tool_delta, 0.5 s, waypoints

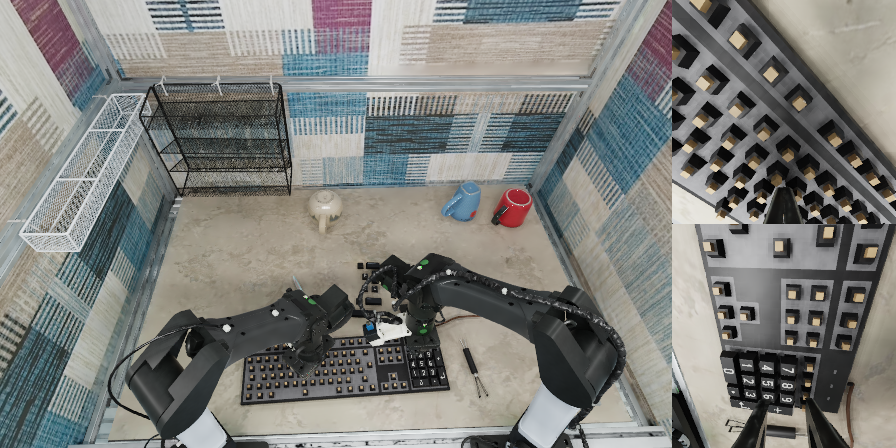R 157 829 322, 1 99 -15, -7 15 99, 27. L -72 870 298, -1 100 -3, 66 3 75, 0. Camera 899, -1 78 63, 100 2 0

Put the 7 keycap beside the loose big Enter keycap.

R502501531503500500501 L499506515497500501500
